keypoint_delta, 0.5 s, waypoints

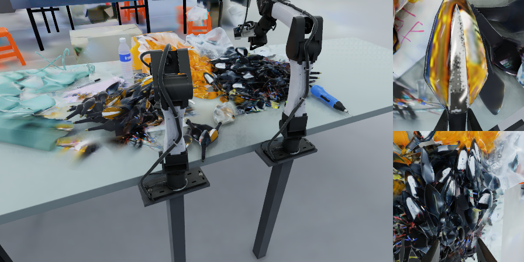R 255 414 1246, -22 78 58, -7 -61 79, 39. L -91 590 862, 7 99 14, 92 -1 -39, 20. Camera 678, 0 59 81, 100 -1 0

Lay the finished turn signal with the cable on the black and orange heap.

R449509416484506472530523487 L443414557469500520502500492
